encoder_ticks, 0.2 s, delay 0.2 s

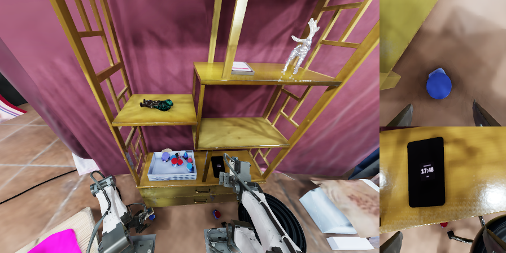R joints -12 53 26 -24 -1 -1, 254 -272 465, 62 -12 -78, -18 -98 0, 91. L joints 34 183 57 33 35 95, 203 238 43, 28 -50 -82, -87 -49 0, 67. Camera -83 0 1107, 78 -8 -62, -8 -100 4
1911,2651,2342,1773,2042,2033,91,2431,4128,2692,2425,2449,3130,67

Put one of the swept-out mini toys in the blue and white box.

1911,2651,2342,1773,2042,2033,92,2344,4185,2743,2495,2448,3015,66
